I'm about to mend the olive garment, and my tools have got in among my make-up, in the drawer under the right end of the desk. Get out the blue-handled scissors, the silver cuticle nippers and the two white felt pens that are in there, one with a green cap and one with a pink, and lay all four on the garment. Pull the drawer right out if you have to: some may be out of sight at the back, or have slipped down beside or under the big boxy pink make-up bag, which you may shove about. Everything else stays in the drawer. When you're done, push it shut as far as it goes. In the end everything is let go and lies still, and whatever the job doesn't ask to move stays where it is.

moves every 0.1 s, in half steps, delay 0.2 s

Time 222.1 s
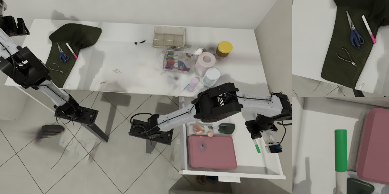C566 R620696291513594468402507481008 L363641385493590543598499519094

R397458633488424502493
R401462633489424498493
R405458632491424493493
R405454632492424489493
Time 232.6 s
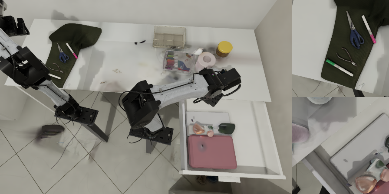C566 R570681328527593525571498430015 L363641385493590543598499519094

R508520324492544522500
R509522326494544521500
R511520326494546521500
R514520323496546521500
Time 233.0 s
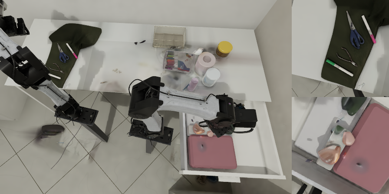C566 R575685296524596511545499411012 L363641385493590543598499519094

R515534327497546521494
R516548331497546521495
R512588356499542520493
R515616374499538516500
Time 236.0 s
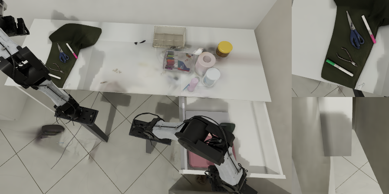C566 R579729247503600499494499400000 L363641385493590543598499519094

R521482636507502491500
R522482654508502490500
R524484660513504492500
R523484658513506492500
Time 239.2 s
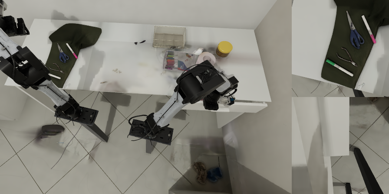C566 R584728336503600493494493400000 L363641385493590543598499519094

R518486497511500492500
R516480475511500492500
R514450451509500492500
R506420430505498493500
R497384425498496490526
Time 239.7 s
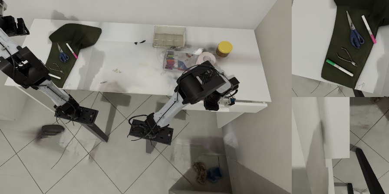C566 R585727336504600497493497400000 L363641385493590543598499519094

R484370430494494489526
R473372440489494486540
R474380446489494482540
R481402447487498482540
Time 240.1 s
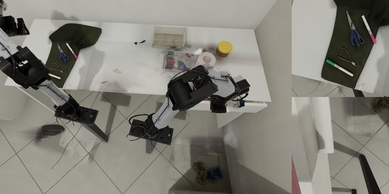C566 R589711329513599503491504400030 L363641385493590543598499519094

R483422448485500486540
R486454454485500493526
R487476460486500498511
R489486461486500498500
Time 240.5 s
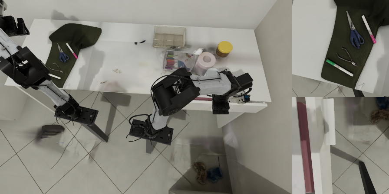C566 R588697327523597504494505400088 L363641385493590543598499519094

R492486465486502498500
R492486465487502498500
R492486465487502498500
R493486471489500498500
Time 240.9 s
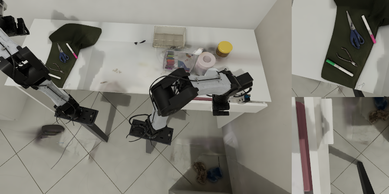C566 R587696326523597502494504400093 L363641385493590543598499519094

R495490481494500499500
R494498491
R497504496
hold
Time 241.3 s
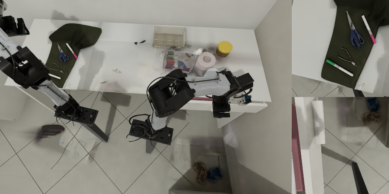C566 R587694322524597498494500400093 L363641385493590543598499519094

hold
hold
hold
hold
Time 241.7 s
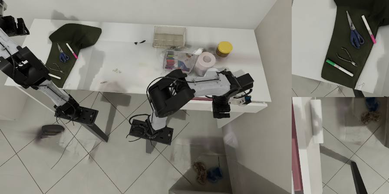C566 R586694322524597497494499400093 L363641385493590543598499519094

hold
hold
hold
hold
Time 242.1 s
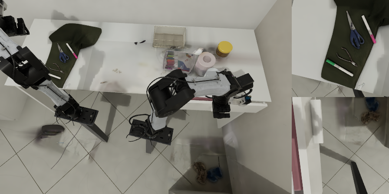C566 R586694322524597497494499400093 L363641385493590543598499519094

hold
hold
hold
hold
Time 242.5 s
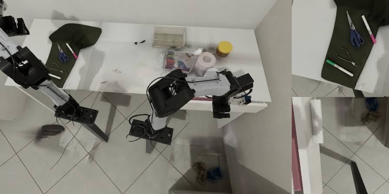C566 R586694322524597497494499400093 L363641385493590543598499519094

hold
hold
hold
hold
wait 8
done
